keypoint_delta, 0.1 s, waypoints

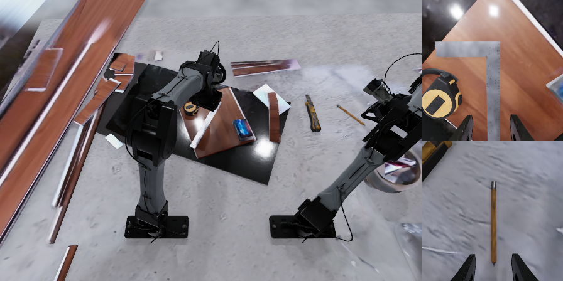R 569 811 568, -35 85 39, 77 2 64, 39. L -25 775 584, 12 96 26, 90 0 -43, 41. Camera 874, -2 87 49, 100 2 0

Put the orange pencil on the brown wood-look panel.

R494514508505501501498501495 L472468480502500494492501495
